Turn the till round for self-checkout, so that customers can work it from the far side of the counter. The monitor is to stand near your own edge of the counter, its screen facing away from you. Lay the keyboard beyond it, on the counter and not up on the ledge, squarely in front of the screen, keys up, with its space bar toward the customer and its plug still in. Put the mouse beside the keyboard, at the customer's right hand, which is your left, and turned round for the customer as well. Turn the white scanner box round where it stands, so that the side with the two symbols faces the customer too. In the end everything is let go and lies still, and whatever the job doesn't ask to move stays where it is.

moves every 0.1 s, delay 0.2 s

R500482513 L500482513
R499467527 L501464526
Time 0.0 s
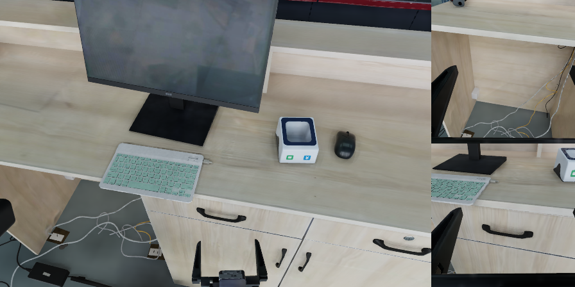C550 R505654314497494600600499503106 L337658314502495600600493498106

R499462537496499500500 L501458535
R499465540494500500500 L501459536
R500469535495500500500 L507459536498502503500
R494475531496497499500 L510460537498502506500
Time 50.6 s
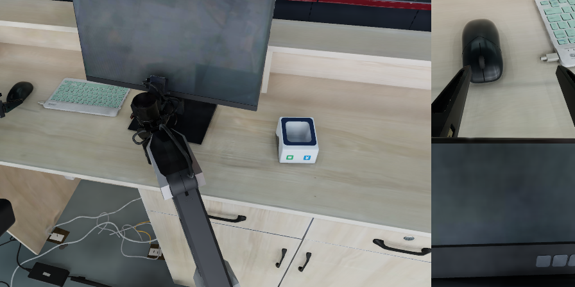C550 R468654434527500596596501473046 L343663430531538587594499466080

R505425490518501506490 L508494488503506499500
R506427489517501506490 L505496493502504499500
R504426487517498505490 L504496493501503499500
R501425485518495505490 L507496491501504499500
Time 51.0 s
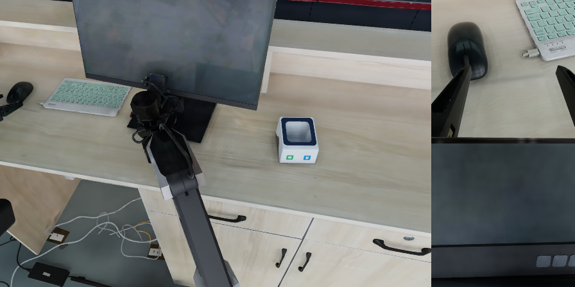C550 R468651434527498596596501473046 L346661426539535585591499459080

R502429485517496505490 L505496493502503500500
R501428482517494505490 L505495493502503500500
R499426479518491505490 L508496491502505499500
R500429481517493505490 L506496493501504500500
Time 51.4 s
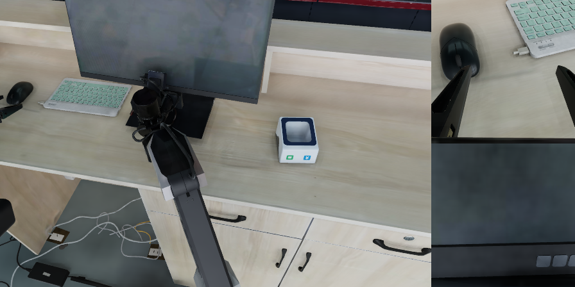C550 R466647433522495597598502478046 L347660423543534584589499455080

R499426478518491504490 L505496493501504500500
R501429480518493505490 L504496496
R498426476519489504490 L505496494501503499500
R502429479518494505490 L503498495
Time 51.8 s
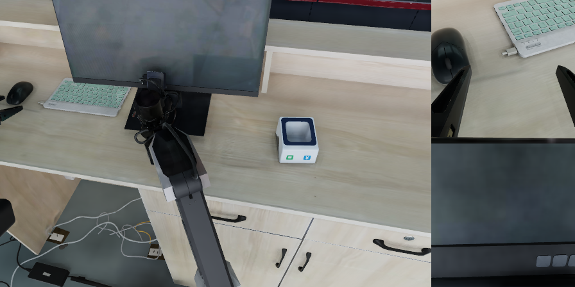C550 R463644431509494599600502491046 L350659420548532582587499450080

R498431476518489504490 L505497493501503500500
R495433473518486504490 L507495491502505499500
R492435470518482504490 L509494489503506499500
R494435469518483504490 L508494489502505499500
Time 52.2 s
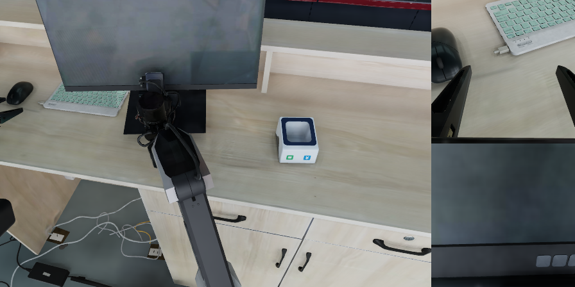C550 R459642427490492599600502510046 L352658417553531579584498445080

R493434468518482504490 L508495488502505499500
R502433475518491504490 L506496493501504499500
R503432476519491505490 L506496493501504499500
R500433471519488505490 L507495491502505499500
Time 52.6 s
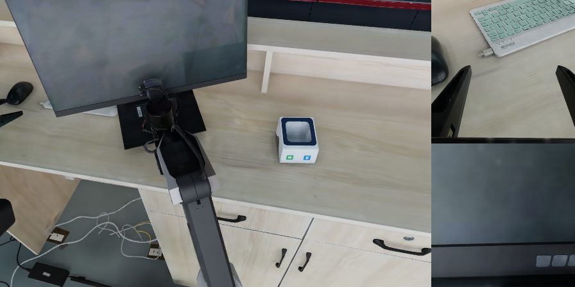C550 R452643421468493594595501532046 L355657413558528576580499440080

R495435464519483504490 L509495489502506499500
R493437459518483502490 L509495489502506499500
R490439456518482502490 L509495489502506499500
R491439457518482503490 L509494488502506499500
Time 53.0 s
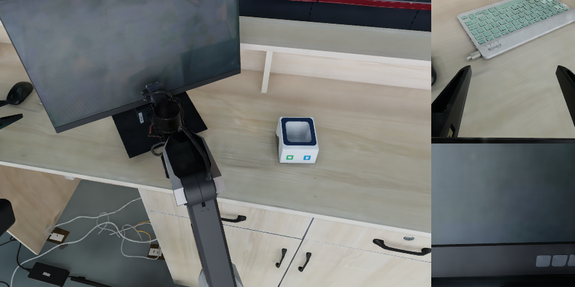C550 R450643414451493587587502550046 L357655410564526572575498434080

R493440461518483503490 L510494488502506499500
R494442464517483502490 L510494488502506499500
R497447468517484501490 L510495488501506499500
R498451472516484501490 L510495489501506499500
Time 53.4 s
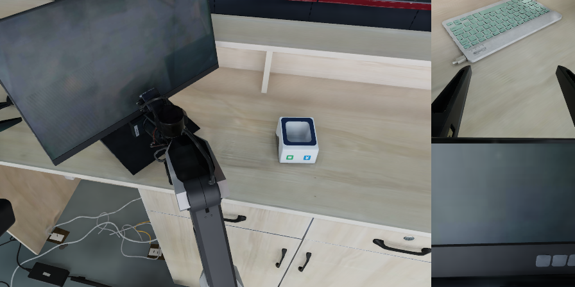C550 R441642400425495566566502575046 L360654405570523567569499428080

R498456475515484501490 L510495489502506498500
R498461479514484500490 L511495488502506498500
R498463482513484500490 L512496487501506499500
R499470488513484500490 L512494487501506499500
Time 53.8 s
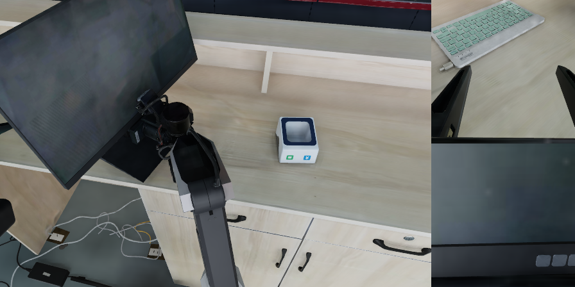C550 R438640392412495547547500588046 L363652401575521562564499423080

R499480491512484500490 L512494488501507498500
R500488491510487499490 L511495488501507498500
R499494490508489499490 L511497488501506499500
R500495491508492500490 L523497490502509498500
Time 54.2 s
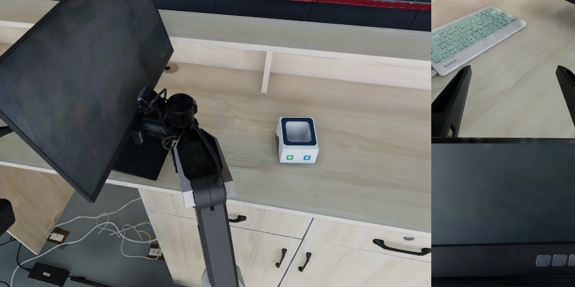C550 R435639387403496522522496597046 L366650397581518556557498418080

R500493493508494501490 L536498492502512497500
R501486496509499502490 L528500495501509498500
R502486498509501503490 L528503497500509498500
R503487499510502503490 L533500496502511497500
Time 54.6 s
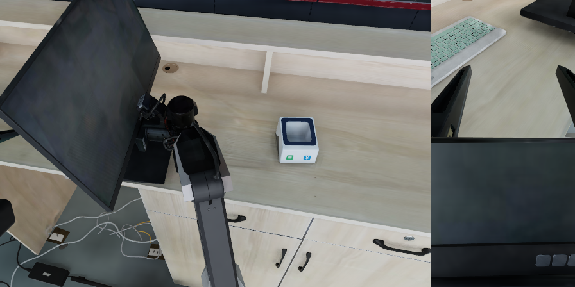C550 R434645384400498510510498600046 L375649393587515547547499412080

R502485498510501502490 L526499497502509498500
R502488498509501502490 L528501496501509498500
R502489499508501502490 L534499496501511497500
R502487499508501502490 L527499496501509498500
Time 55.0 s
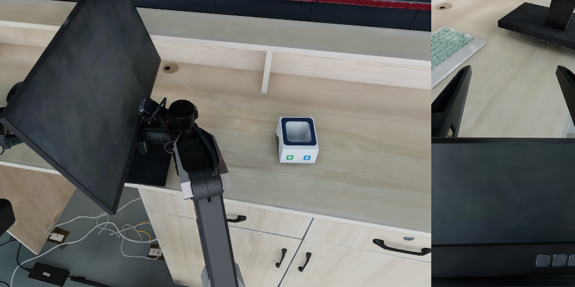C550 R434648384400498509510496599046 L384650391592512536537499407080

R502495500503501501490 L529502496500509498500
R502502500500502500490 L533500496501511497500
R502498500 L526499496502509498500
R501501501500502500490 L529502495500509498500
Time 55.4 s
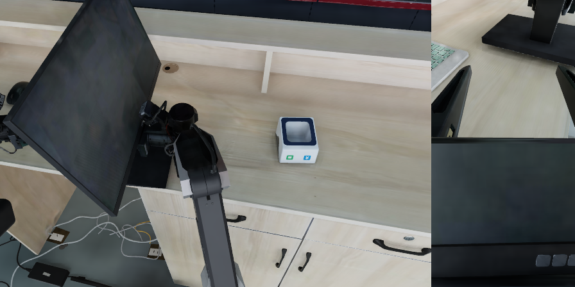C550 R434652384400498509509498600046 L394650390596508525525499403080

R502508501496502499490 L534500495500511497500
R502508501497502499490 L527498496502509498500
R502514501494502498490 L526501496501508498500
R502520501492502498490 L525500496500508498500
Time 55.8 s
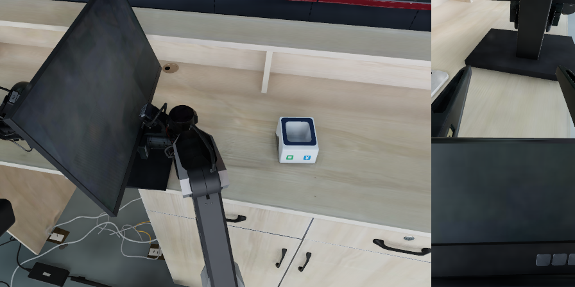C550 R434653384400499509509500600046 L405650389599505512512499401080

R502524501490502497490 L525499497501509497500
R502524501490502497490 L519500496500506498500
R501525501490501497490 L515501498500504499500
R502527501489501497490 L514500498500504499500
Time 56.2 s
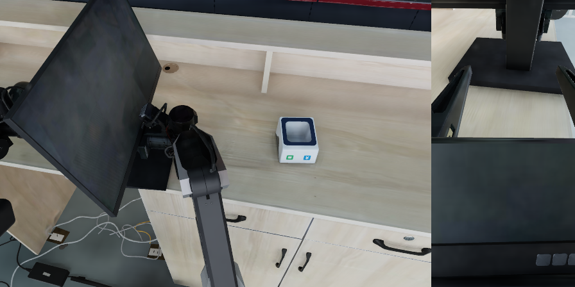C550 R434653384400499510510500600046 L412651387600502502502499400080

R502528501489502497490 L515498497500505499500
R502529501488502497490 L514499497500504499500
R501529501488501497490 L512500498500504499500
R501529501488501497490 L511500498500504499500
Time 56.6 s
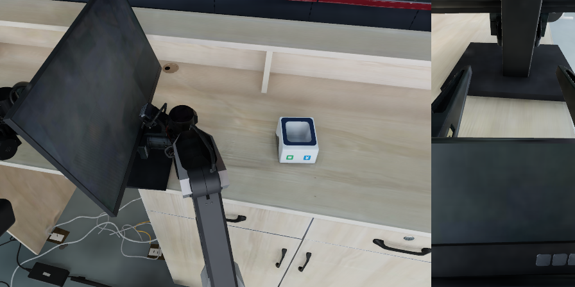C550 R434653384400499510510500600046 L417651387600501498498499400080

R502531501487502496490 L511499498500503499500
R502532501487502496490 L511499497501503499500
R502531501488502497490 L509499497
R502531501488501497490 L506499498
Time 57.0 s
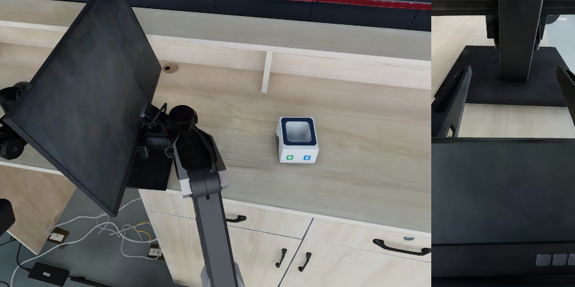C550 R434653384400499510510500600046 L420651387600500494494499400080

R501531501488501497490 L503499499
R501531501487502496490 L503499499
R502532501487502496490 L503499499
R501527501489501497490 L503499499
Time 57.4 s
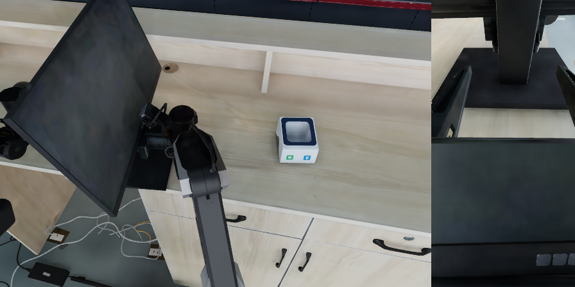C550 R434653384400499510510500600046 L421651386600500493493500400080

R501526501490501497490 L502499499
R501526501490501497490
R501526501490501497490
R501525501490501497490
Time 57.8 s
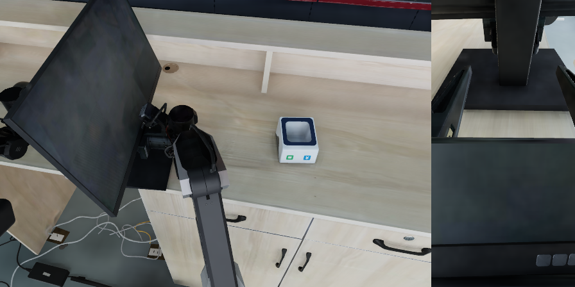C550 R434653384400499510510500600046 L421651386600499492492500400080

R501517501493501498490
R501508502497501499490
R501509502496501499534
R501510502496501499534
R501509501497501499529
R501503499500499500509
R500501498
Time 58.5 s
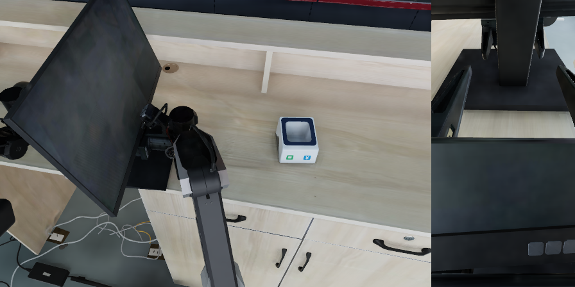C550 R434656385401501512512504599074 L421651386600499492492500400080

hold
hold
R512500498 L515499497
R525499497 L530497495499501500500
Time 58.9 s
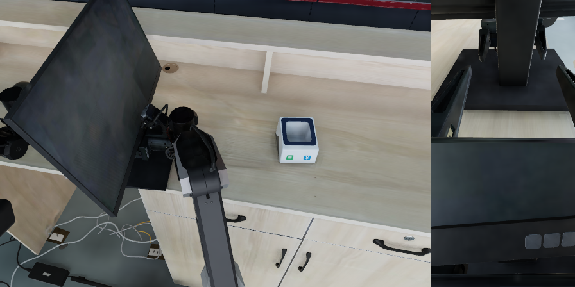C550 R434656385401501512512505599078 L421651386600499492492500400080

R528498499501502500500 L533497493
R529494499502502501500 L533498494
R528494497 L531499496500501500500
R527496499 L530499496
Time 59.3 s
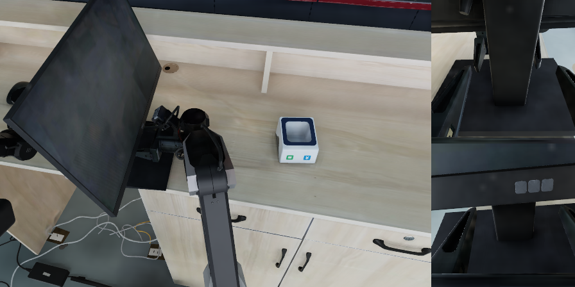C550 R442657384401501511511506599078 L431649384600499490490500400080

R517496500 L519500497
R513496499 L515500499
R512496497 L514500500
R514497499502501501500 L514500500
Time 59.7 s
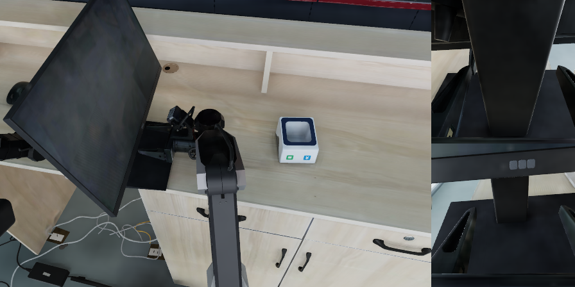C550 R450657384401500512512505599078 L441649382599499488488501401080

R512496499 L513501498
R509498499 L510501499
R507499499 L508501500
R507499499 L508501501
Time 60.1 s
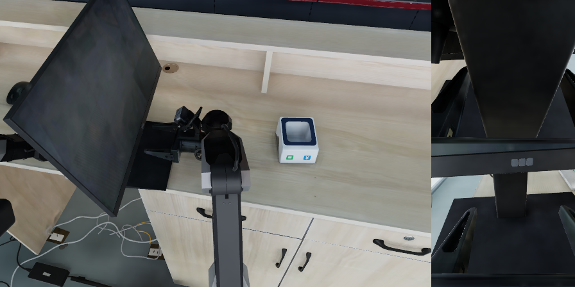C550 R455656383401499512512503599078 L446648382599499489489501401080

R507499499 L508500500
R507498499 L508500500
R505498499 L506500500
R502498499 L503501501499499501460
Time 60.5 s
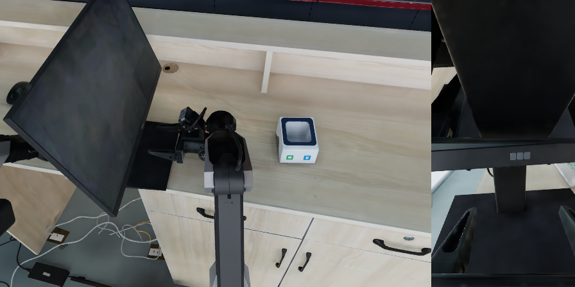C550 R457656383401499512512504599078 L449648382599499489489501401080

R501497499 L502501500499500501460
R500497499 L501500499500500500460
R500497499 L501500500500500500460
R500498499 L501501500500500500460
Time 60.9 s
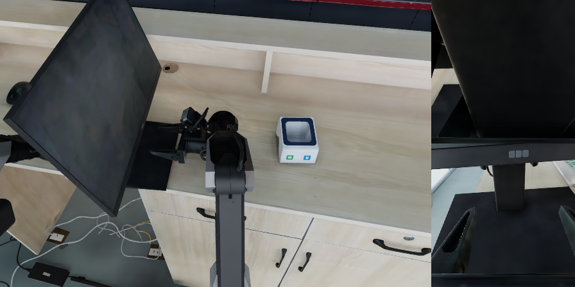C550 R458656383401499512512504599078 L450649382599499490490499401047

R500498499 L501500499500500500460
L500500499500500500460
hold
hold
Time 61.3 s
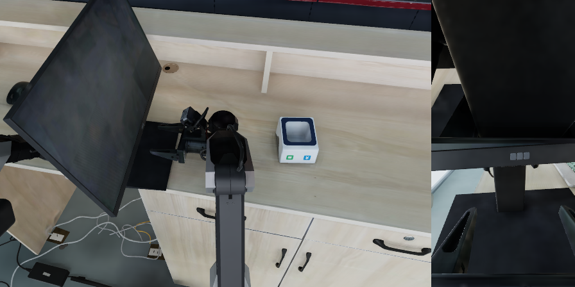C550 R458656383401499512512503599078 L450648382599499490490499401046

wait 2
R507500500500504498528 L500490499503500498490
R514500500499507496528 L499479498506500496490
R519496500498509496516 L498471497508500495490
R519493500499509496500 L497463495511500493490
R518495500499509496500 L496454494513500492490
